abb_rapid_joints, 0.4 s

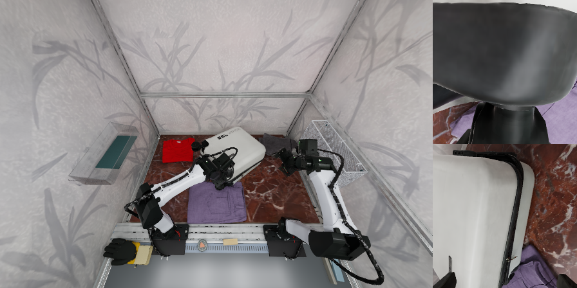R joints -5 68 76 -63 -22 50, 290 -269 269, 55 32 -77, -56 -54 -63, 82. L joints -51 92 81 -61 -9 4, 242 43 178, 33 -15 -93, -78 -60 -18, 45. Camera -113 46 892, 64 1 -77, 1 -100 -1
T_ROB_R: MoveAbsJ [-5.2,68.2,75.5,-63.4,-21.6,50.3], vmax, fine, tool0;
T_ROB_R: g_MoveTo 82.4;
T_ROB_L: MoveAbsJ [-51.4,91.7,80.8,-60.6,-9.1,4.2], vmax, fine, tool0;
T_ROB_L: g_MoveTo 44.6;

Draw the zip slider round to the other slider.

T_ROB_R: MoveAbsJ [16.9,57.4,60.5,-45.9,-4.4,74.1], vmax, fine, tool0;
T_ROB_R: g_MoveTo 83.7;
T_ROB_L: MoveAbsJ [-40.6,85.7,74.2,-59.0,-3.7,23.5], vmax, fine, tool0;
T_ROB_L: g_MoveTo 0.0;
